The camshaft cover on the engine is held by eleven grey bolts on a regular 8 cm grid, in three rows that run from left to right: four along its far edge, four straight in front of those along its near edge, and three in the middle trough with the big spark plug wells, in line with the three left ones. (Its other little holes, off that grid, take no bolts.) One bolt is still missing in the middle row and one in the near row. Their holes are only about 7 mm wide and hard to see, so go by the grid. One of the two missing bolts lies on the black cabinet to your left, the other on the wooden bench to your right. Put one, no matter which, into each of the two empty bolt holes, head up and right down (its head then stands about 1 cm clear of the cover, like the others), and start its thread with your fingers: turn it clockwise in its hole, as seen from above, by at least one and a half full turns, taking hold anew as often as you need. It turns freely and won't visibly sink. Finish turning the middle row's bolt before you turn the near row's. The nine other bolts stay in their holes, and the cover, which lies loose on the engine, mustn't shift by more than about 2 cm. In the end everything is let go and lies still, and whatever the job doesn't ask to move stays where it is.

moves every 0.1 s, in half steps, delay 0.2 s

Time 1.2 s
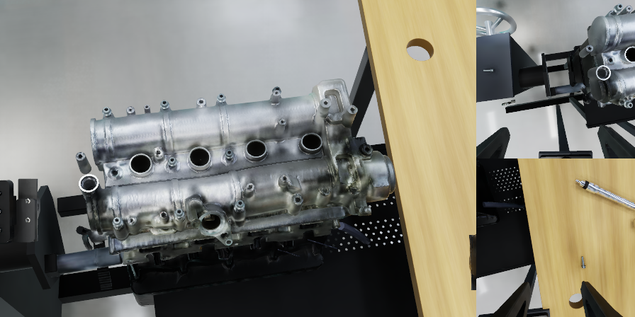C564 R589705310509596528600492495051 L431675319501590543600498501092

R561558483491490484489
R561566483487488487490
R559572483485488489495
R557572483484488493500
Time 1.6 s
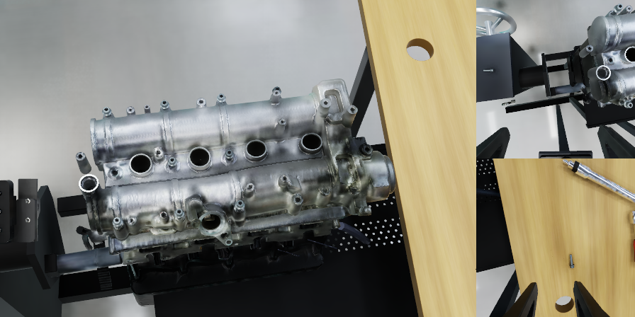C564 R598714306513596524599487498036 L431675319501590543600498501092

R551566485486488495500
R543558486486488497500
R535548488488490497500
R526542491488492501500
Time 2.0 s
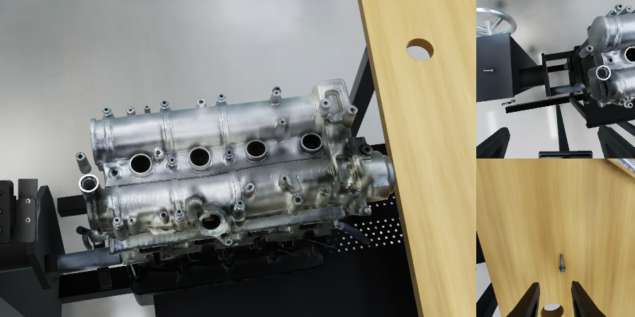C564 R605726303513598517599486502034 L431675319501590543600498501092

R518538491490494502500
R512534491490496504500
R507528490490498504500
R505526490490498504500
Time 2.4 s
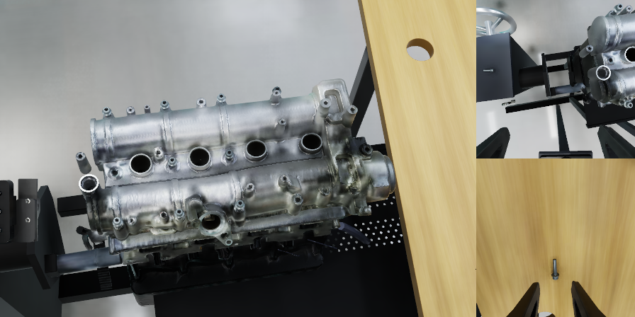C564 R609732302511599513599488506034 L431675319501590543600498501092

R504524490490498504500
R505522490490500504500
R505522490490500506500
R506516492492500504500
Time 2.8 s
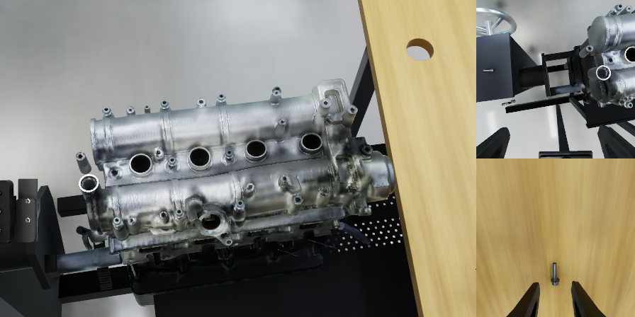C564 R609736302509599510599491506034 L431675319501590543600498501092

R506506494494500502500
R506498498
R506498498
R506498498
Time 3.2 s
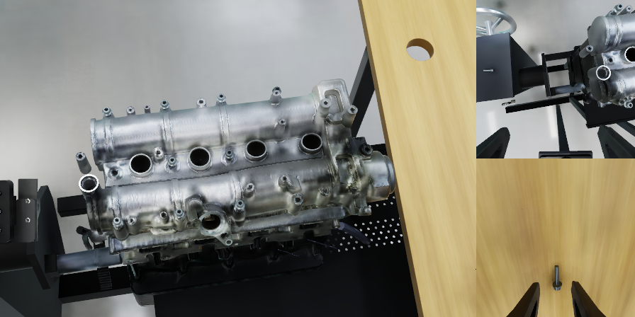C564 R609739301506600507600494506034 L431675319501590543600498501092

R506498498
R506496498
R506494500
R504496500
hold
R498500496
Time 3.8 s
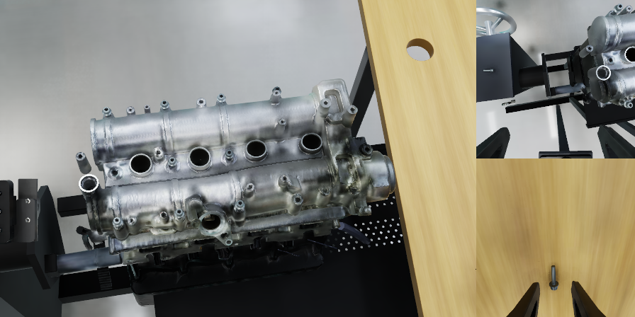C564 R610738301507600507600492506034 L431675319501590543600498501092

R498502496
R498500498
R496500498
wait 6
R496508492498500504500
R495516486494502506500
R495526484492502508500
R495532482491502510500
R495526486492500508500
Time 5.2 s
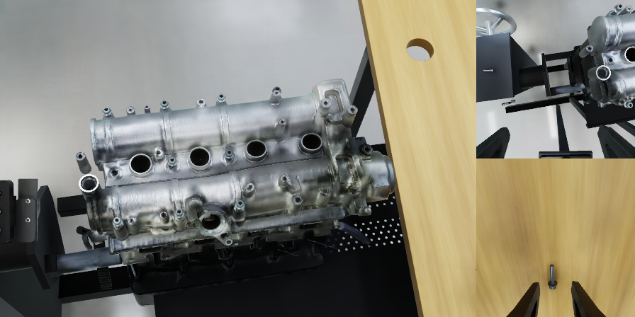C564 R610739301506600506600493506034 L431675319501590543600498501092

R496522490494500506500
R496520494494498506500
R496518494494500506500
R498520494494498506500
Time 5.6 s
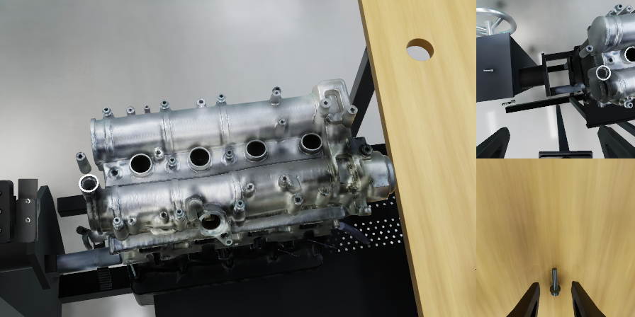C564 R610742299502600502600497505034 L431675319501590543600498501092

R500516498496498504500
R500516498496498504500
R502516498496500504500
R502512500
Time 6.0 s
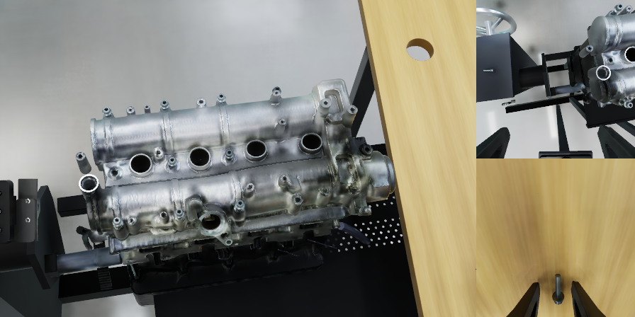C564 R609745299499600499600501506034 L431675319501590543600498501092

R504506500
R502506498
R502506498
R500506498
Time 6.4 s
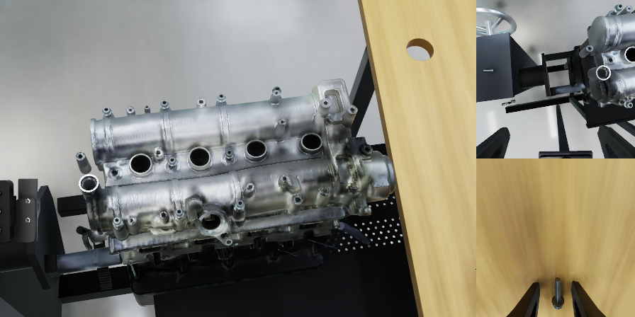C564 R609746299498600498600502506034 L431675319501590543600498501092

R500506498
R502506498
R500506498
R500506498500500502466
R500506498500500502466
R496506498500500502488
R496506500500500502495
R496506500500500502495
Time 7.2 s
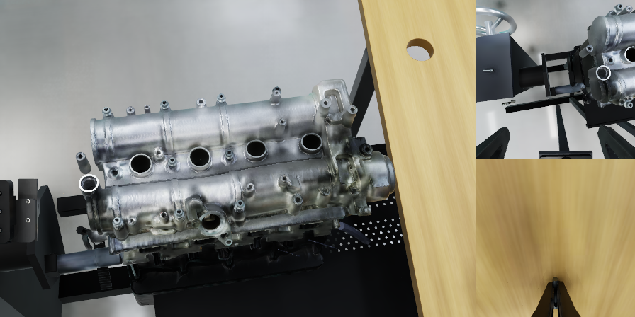C564 R610746299499600498600502506005 L431675319501590543600498501092

R496506500500500502495
R496506500
R496506498
R496506498
R496506500
R496506498
R496506500
R496506500
R496506500
R504480508504500496495 L508498500500504500500
R515456517510502492495 L518496501502506500500
R527430527513512487495 L526494501504508500492
R534410532515522485495 L530492501504510500492
R527410527515526485495 L524490499504508500495
R517408527517536489495 L528488499506506498495
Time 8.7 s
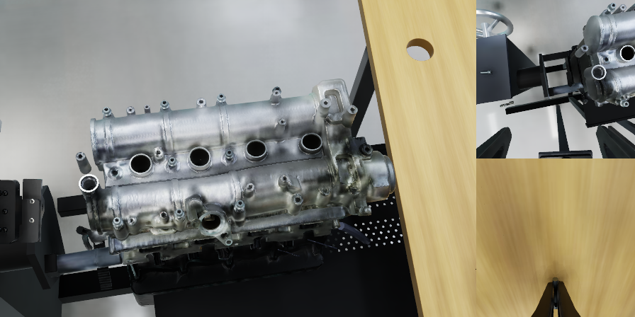C564 R613743301501600500600499505005 L433675319503590543600498498087

R509408528518544493495 L536484498508508496500
R500406536520552497495 L546480498510508494494
R492404544524556499495 L550478498512508491500
R473408551526556503495 L554474497513508487493
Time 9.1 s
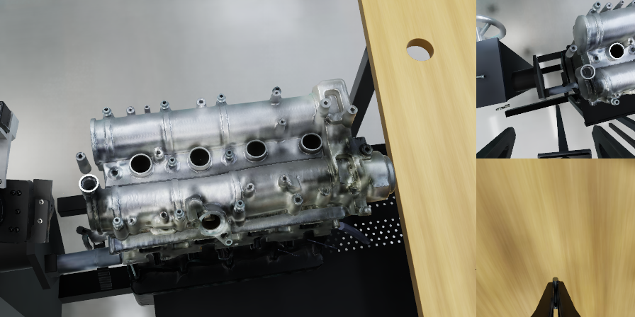C564 R618732306508600506599493488005 L438675320505590543600497493080

R459410560530554509495 L558474499513506485495
R447412565533552512495 L558476499513508483493
R443412565533550516495 L560476499511508483500
R449424553529540515495 L546480500509506486500
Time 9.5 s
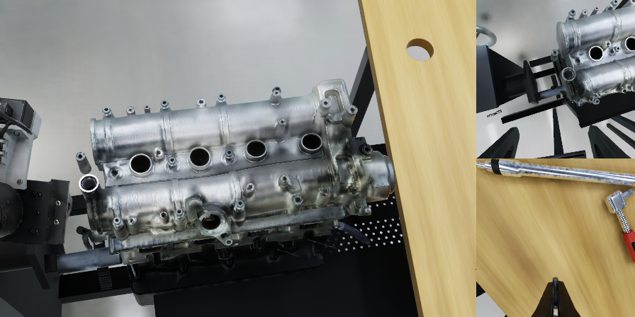C564 R618722313510599512593495464005 L445673320510588546599495488072

R440424551527536517495 L544480500509504486500
R432424551527532519495 L544478500509504486500
R429420558529530519495 L546476498509506486500
R423418558529530521495 L548476498509506486492
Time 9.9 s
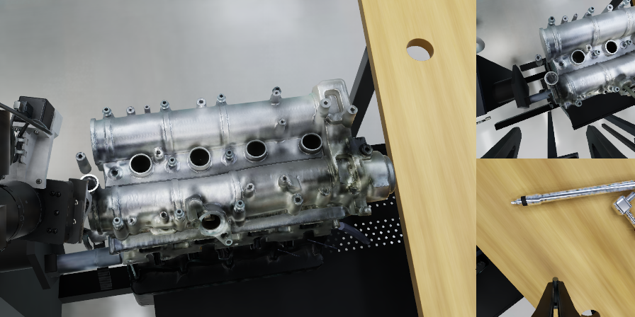C564 R612715321507598519585505447005 L451672320515587547598491484068

R420416552527530523495 L546474498509506484492
R416416550527530525495 L546472498509506484495
R412414546525530527495 L546470498509506484495
R410414541526530531495 L548470498509508484495
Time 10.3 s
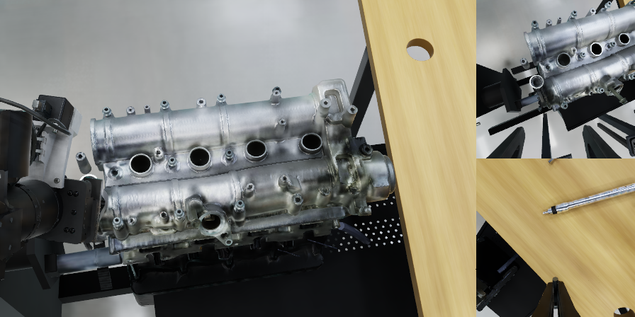C564 R603708330501596527576516438005 L457672321520586547597487481061

R410414537524528531495 L548468500509508484500
R407412531522528533495 L548466502509508484500
R403412529520526533495 L550464504509508484500
R403412525520526533495 L550462504509506484500
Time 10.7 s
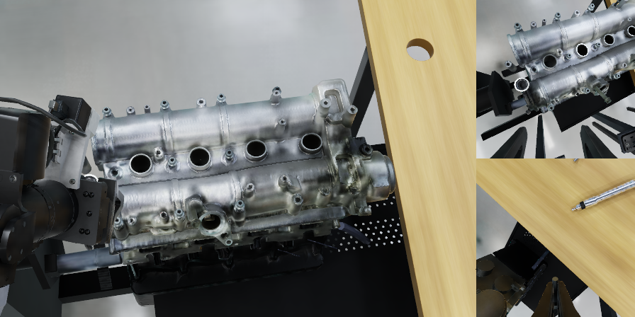C564 R592700337493594533565529430005 L462671320526585547596483477056

R401414519518524535495 L550464506509506484492
R401414513514524537495 L550468508507506482492
R402412509514522537495 L549470510505506482495
R400414503512522539495 L551468510505506482495
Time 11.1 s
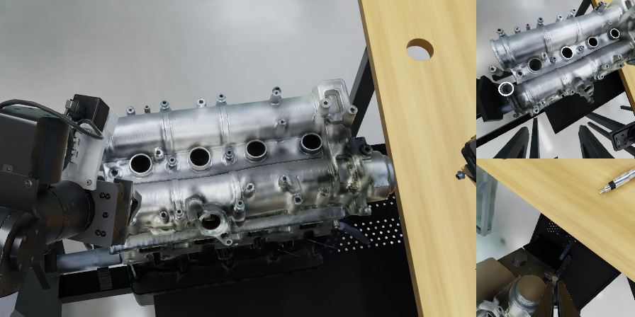C564 R582694341486591538554539425005 L468669320530583547594480474053

R398418497508522542495 L553466509505508482495
R402420495506520540495 L550466508505508484500
R399418491504520540495 L550466508505506484500
R397420485502520542495 L554466507505506482500
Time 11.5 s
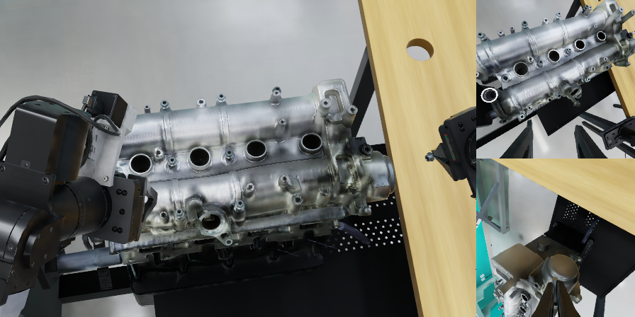C564 R568685344474588541537548420005 L474668320536581545592475471044

R405428483500518540495 L550468506505506482500
R403432477496518542495 L550466508505506482492
R401430473494518542495 L554466507503506482492
R409434472496514538495 L550466508503506484495
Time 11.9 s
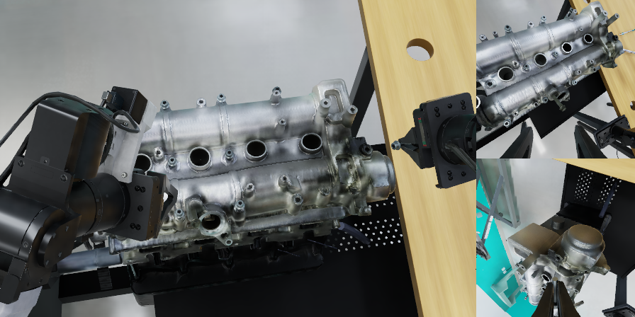C564 R555679344464584540522549416005 L480666320541580544590471468042

R406436469494512538495 L550466506503506482495
R404436463490510541495 L550466506503506482495
R408438462490508539495 L548466504503506482500
R404440457490504539495 L548468506503508484500
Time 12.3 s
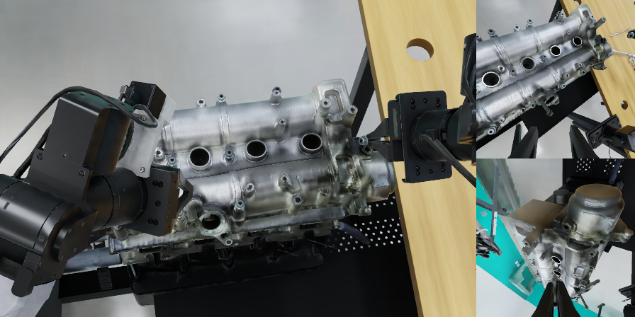C564 R544676343455581537509546411005 L486665321545579542588467467033

R402444453486502537495 L546468506503506484500
R397446449486498537495 L546468504503506484500
R397448443484494537495 L546468504503506486492
R405450443486492535495 L542468504503506486492
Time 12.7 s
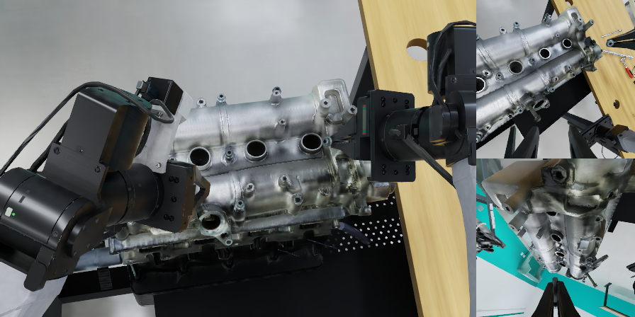C564 R531673340444577531501538407005 L491664321549577540586464465032

R415454442487490531495 L538470504503506488495
R425456446489490527495 L532472502503506488500
R437462449491490522495 L530472503503506488495
R448466453493488520495 L530472501505506488500
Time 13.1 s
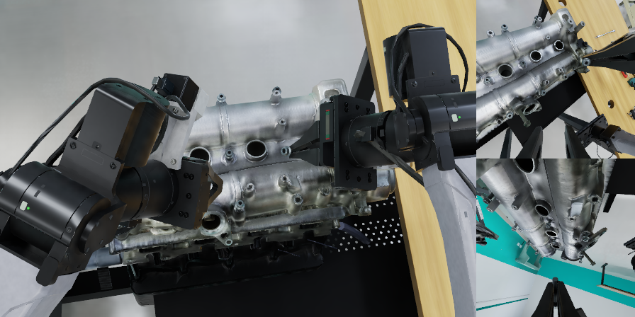C564 R518671335435573522501529404005 L495663321551576539585462463024

R456470456495488518495 L528472503505506490500
R462474460497490516495 L528474501505506490500
R466476462497490514495 L524474503505506490500
R468478462497490514495 L524476503504506490500
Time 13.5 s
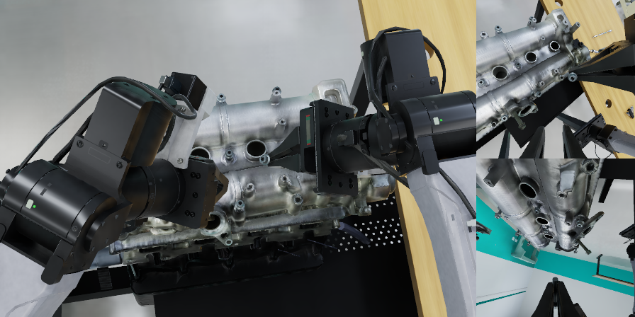C564 R512669332431570516504526403005 L497662321553576538584461462020

R468480462497490512495 L524476503504504492500
R468482462495490512495 L524476503504506492500
R470482463495492512495 L522476499504504492500
R476484467495494512495 L516478499504504492500
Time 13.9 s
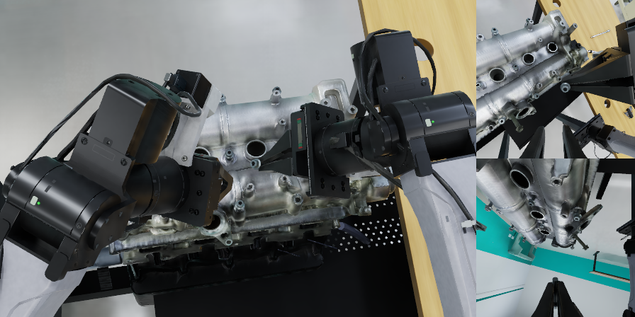C564 R509669330429569513506525403005 L498662322554575538583460461020

R483484471496496510495 L516478499504504492500
R485484473496496510495 L514478499504504492500
R485480473498496510495 L514478499504504492500
R485480473498496510495 L512482499504502492500
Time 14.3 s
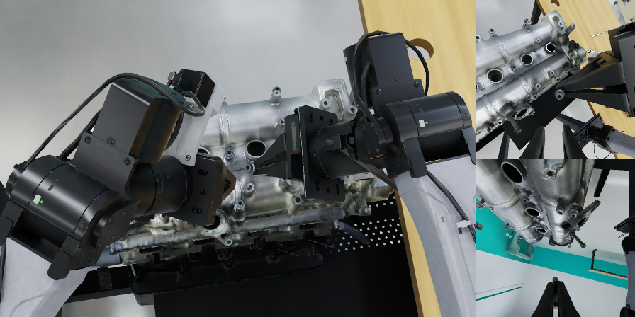C564 R508669329428568511507524403005 L499661322554575538583460460020

R487480477500496508495 L510490500
R493480482502498506495 L506494500
R498488490 L502496500
R500496496
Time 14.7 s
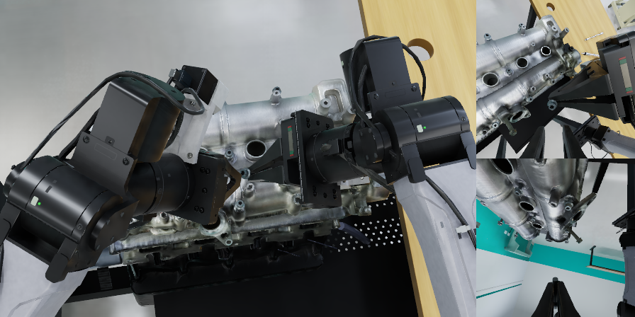C564 R506668327426567509508522403005 L500659322557573538581458459020

hold
R500504502
R500504502
R500504502
R500504502
R500504502
R500504502
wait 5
L504508504498502502500
L508514506496502504500
L510516507496502504500
L512520509494502504500
L515524513492502504500
L517526517492502506500
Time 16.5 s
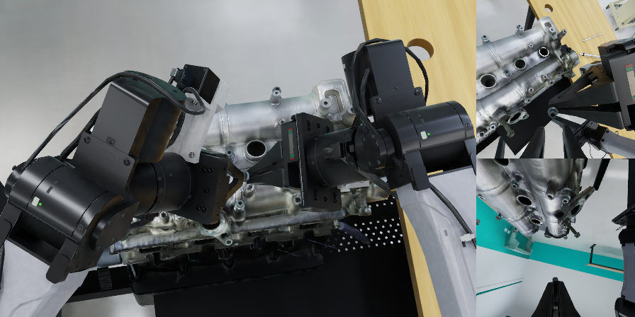C564 R506667325425565509508523403005 L501659322558572538581458459020

L517524515492502504500
L515518511494502504500
L510510509
L508508508
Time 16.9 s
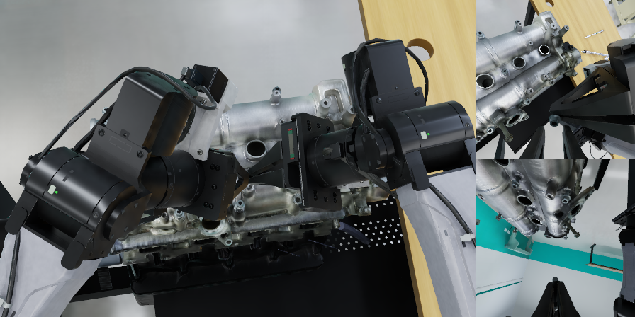C564 R506667325425565509508523403005 L503662323557574536581458459020

L508508508
L508508508
L508506508
L508508508
L506504508
L502502504
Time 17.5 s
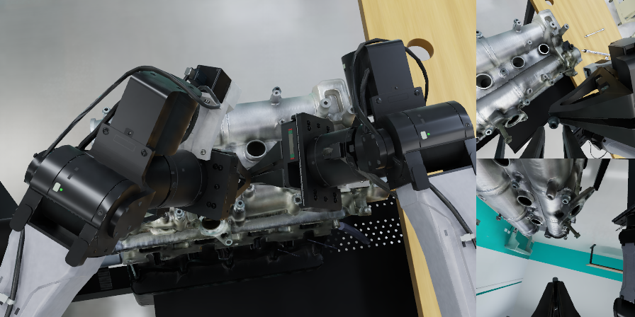C564 R506667325425566509508523403005 L503663323556575535581458459020

hold
hold
hold
L498500500500500502488
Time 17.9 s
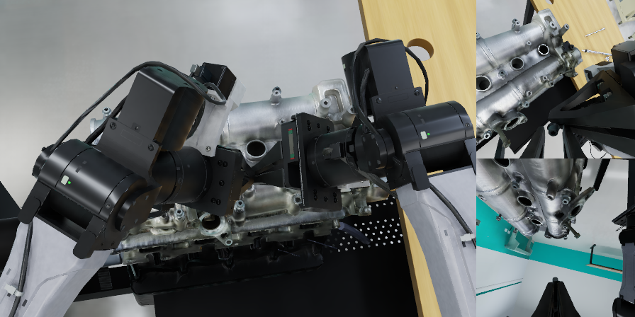C564 R506667325425566509508523403005 L504663324556575534581458459020

L498500500500500502488
L498502500500500502495
hold
hold
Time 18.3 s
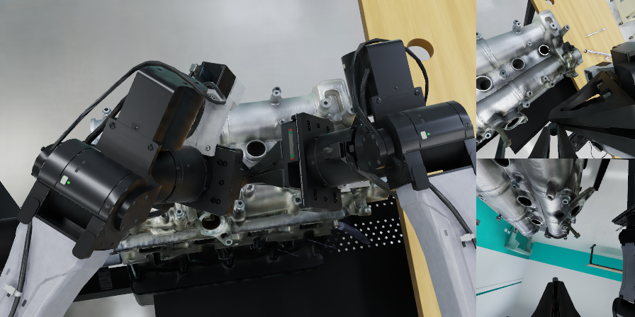C564 R506667325425566509508523403005 L504663324556575535581458459009

hold
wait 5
L500500498500500500490
L500502498500500500490
L500500498500500500491
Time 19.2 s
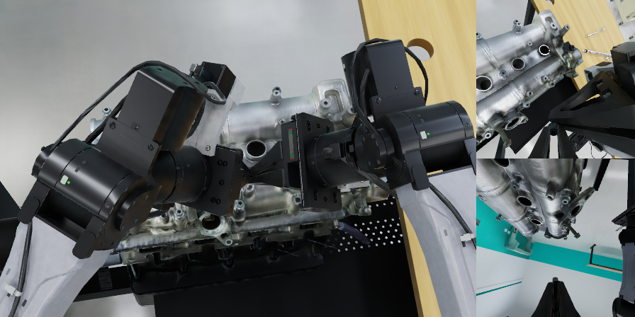C564 R506667325425566509508523403005 L504663324556575535581458459009

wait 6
R500500500500500500514
hold
hold
R500496498500500502489
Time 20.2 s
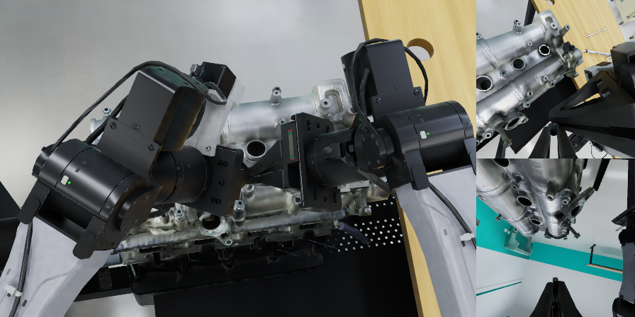C564 R506667326425566509508523403012 L504663324556575535581459459009

R500496498502500502489
R500496498
R500496500
R502494502
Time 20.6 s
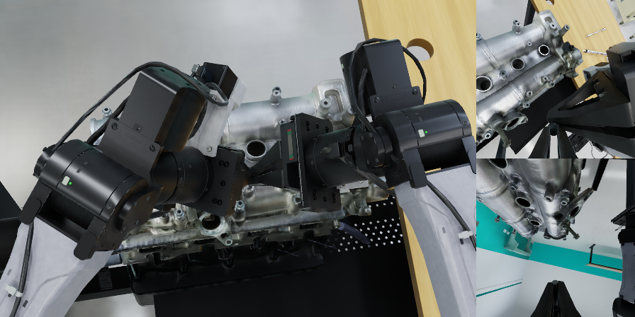C564 R506667325425566508508522403006 L504663324556575535581459459009

R502494502
R502494502504500500514
R502494502504500500514
R502494502504500500508
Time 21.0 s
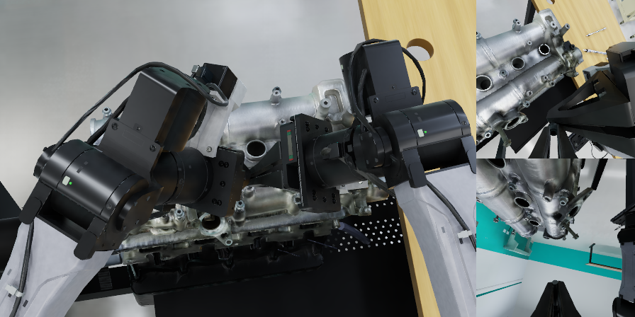C564 R506668325425566508508521403006 L504663324555576535582459459009

R502494502
R502494502
R500494502
R512484499506504502500
R522474499510508504500
R538460494514512503500 L480508507498496504491
R550452494518516503500 L463518516496490508491
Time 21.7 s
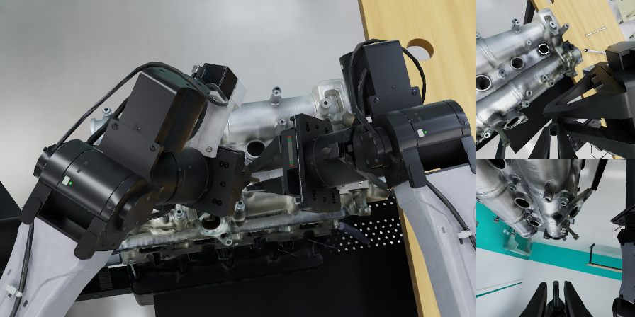C564 R506667325425566509508522403019 L504663324556576534581459459009

R550454492516516503500 L439530525497488516491
R546460492514516503500 L421540528495486526491
R534470494510512502500 L427536522497490528491
R518484495506506502500 L423542524496490534491
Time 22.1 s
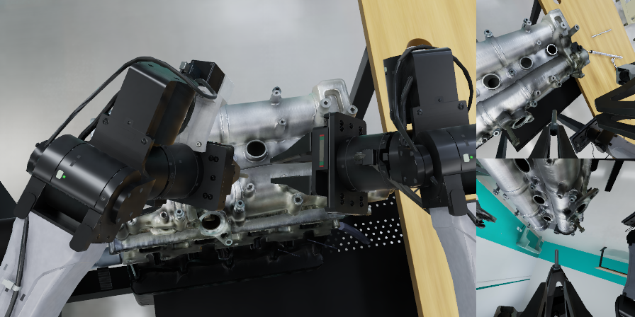C564 R514660325425563522499531405019 L500665326553577536584460463009

R508494498 L419548528494490538491
L413552532492490540491
L410556537488490543491
L408554537486492543491
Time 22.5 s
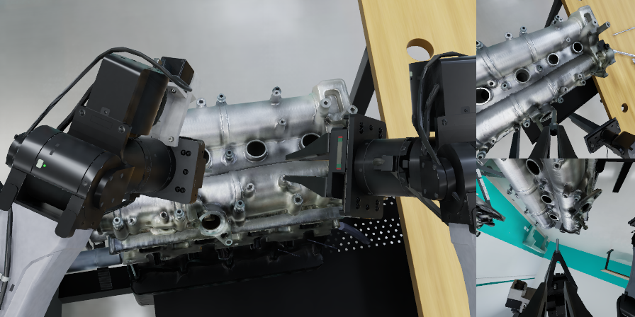C564 R517657324426561527495535406019 L489669330541583538590469468009

L410548535486492543491
L411548530484494541491
L419546524482498539491
L425544520482498537491
